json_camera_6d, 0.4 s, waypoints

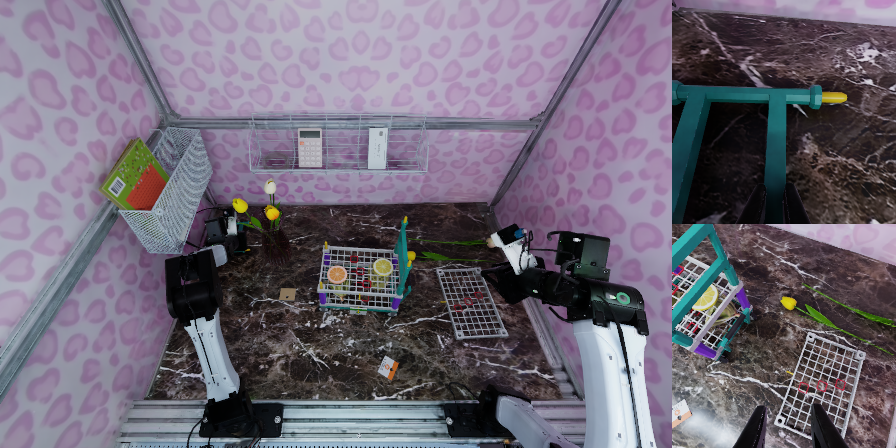R 354 108 659, -29 -5 96, 91 -33 26, 28. L -363 48 1079, -3 -17 98, 100 -6 2, 12. Camera 886, -1 -63 -77
{"right": {"position": [0.354, 0.108, 0.659], "rotation": [-0.300, -0.944, -0.136, 0.910, -0.326, 0.258], "gripper": 0.028}, "left": {"position": [-0.363, 0.048, 1.079], "rotation": [-0.051, -0.984, -0.172, 0.998, -0.056, 0.023], "gripper": 0.012}}

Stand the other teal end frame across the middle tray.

{"right": {"position": [0.353, 0.109, 0.659], "rotation": [-0.300, -0.945, -0.132, 0.908, -0.325, 0.263], "gripper": 0.028}, "left": {"position": [-0.365, 0.029, 1.060], "rotation": [-0.043, -0.976, -0.214, 0.998, -0.050, 0.028], "gripper": 0.000}}
